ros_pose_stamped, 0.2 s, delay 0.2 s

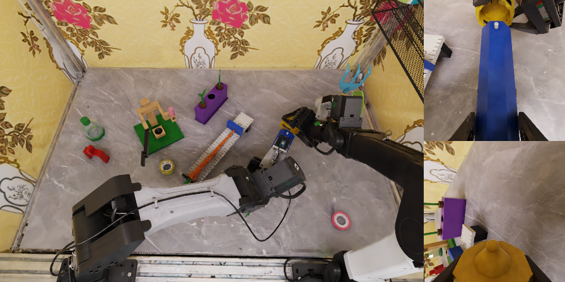R 423 -237 96, 60 46 -65, -26 -65 -71, 62. L 273 -154 102, 62 -34 -70, -49 -87 -1, 47. Camera 10 -9 726, 49 3 -87, 2 -100 -2
right_pose: {position: {x: 0.4233, y: -0.2370, z: 0.0956}, orientation: {x: -0.874, y: 0.246, z: -0.250, w: 0.335}}
right_gripper: {position: 0.0619}
left_pose: {position: {x: 0.2725, y: -0.1538, z: 0.1018}, orientation: {x: 0.892, y: -0.237, z: 0.373, w: 0.093}}
left_gripper: {position: 0.0475}

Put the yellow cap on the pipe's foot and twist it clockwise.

right_pose: {position: {x: 0.4143, y: -0.2330, z: 0.0871}, orientation: {x: -0.879, y: 0.247, z: -0.237, w: 0.333}}
right_gripper: {position: 0.0213}
left_pose: {position: {x: 0.2717, y: -0.1549, z: 0.0930}, orientation: {x: 0.895, y: -0.242, z: 0.364, w: 0.089}}
left_gripper: {position: 0.0030}
